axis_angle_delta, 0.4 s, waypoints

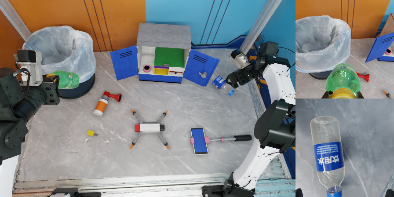R 489 -423 120, 43 13 -89, 46 -88 10, 93. L 328 285 396, 88 -7 -48, -9 -100 0, 30. Camera 2 18 860, 47 -3 -88, -5 -100 0

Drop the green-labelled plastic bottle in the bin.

right position: 0.7 2.1 -3.2; rotation: -0.14 0.82 0.56 13.9
left position: 5.9 2.7 3.6; rotation: -0.07 -1.00 -0.05 10.1; gripper: 0.0
